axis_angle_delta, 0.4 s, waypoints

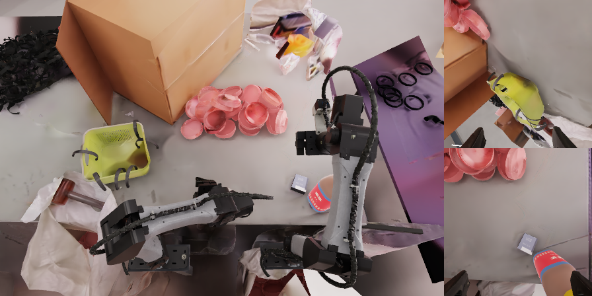R 271 -268 319, 48 2 -88, 3 -100 -1, 93. L 199 88 160, 68 43 -60, -71 18 -68, 60. Camera -100 -12 974, 48 2 -88, -1 -100 -2

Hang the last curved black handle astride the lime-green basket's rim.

right position: 0.0 0.0 0.0; gripper: 9.3
left position: -0.2 -0.3 -0.5; rotation: 0.77 0.48 -0.43 2.0
